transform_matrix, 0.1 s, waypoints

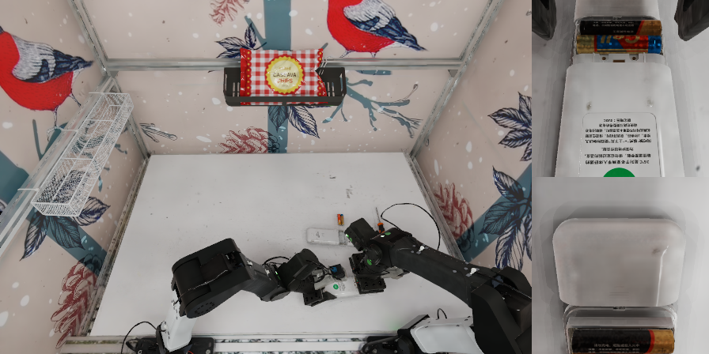R 175 -213 40, 1 1 -100, -100 -10 -1, 57. L 165 -127 17, 6 -79 -60, -100 -9 1, 54. Camera -126 70 885, 64 -1 -77, -1 -100 0
right matrix: 0.097 -0.995 0.008 0.175 -0.995 -0.097 0.012 -0.213 -0.011 -0.009 -1.000 0.040; gripper: 0.057
left matrix: 0.057 -0.996 0.064 0.165 -0.602 -0.085 -0.794 -0.127 0.796 0.006 -0.605 0.017; gripper: 0.054

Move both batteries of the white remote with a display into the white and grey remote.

right matrix: 0.092 -0.996 -0.001 0.173 -0.996 -0.092 0.007 -0.217 -0.007 0.000 -1.000 0.028; gripper: 0.058
left matrix: 0.059 -0.997 0.056 0.165 -0.597 -0.080 -0.798 -0.127 0.800 0.014 -0.599 0.018; gripper: 0.042
